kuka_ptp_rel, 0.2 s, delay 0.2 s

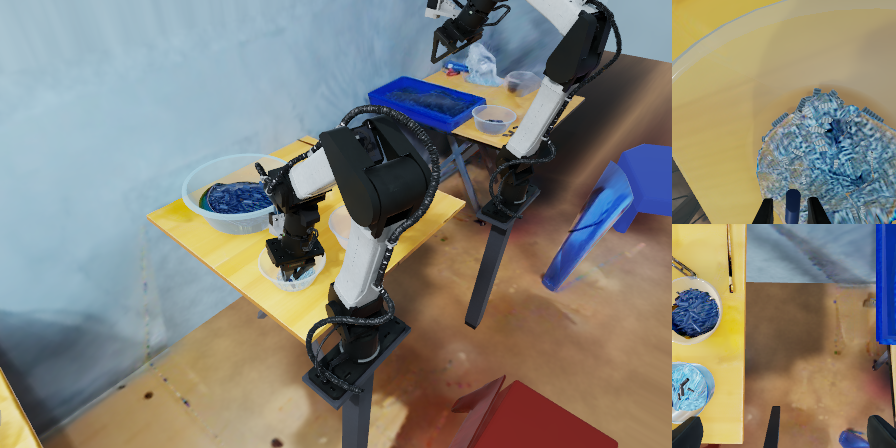R joints -12 76 99 -84 -7 -12, 274 -350 328, 50 1 -87, 2 -100 0, 94. L joints -16 77 35 -40 -7 6, 219 271 32, 18 8 -98, -34 -93 -14, 19. Camera -280 681 676, 52 -58 -62, -74 -67 0

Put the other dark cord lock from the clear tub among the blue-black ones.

L: PTP_REL {A1 -0.13, A2 0.22, A3 0.29, A4 -0.21, A5 -0.21, A6 -0.10}
L: GRIP(18.5)
